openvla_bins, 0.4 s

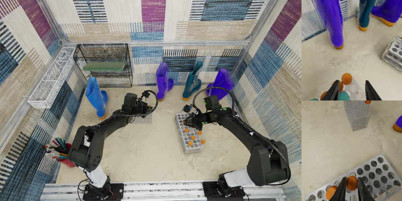R 202 124 844, -65 27 71, 35 -72 60, 20. L -14 36 915, 60 -15 78, 73 50 -46, 39. Camera 889, -1 -62 -78

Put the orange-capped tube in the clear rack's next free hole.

129 86 76 127 134 134 36 138 161 97 147 143 117 110
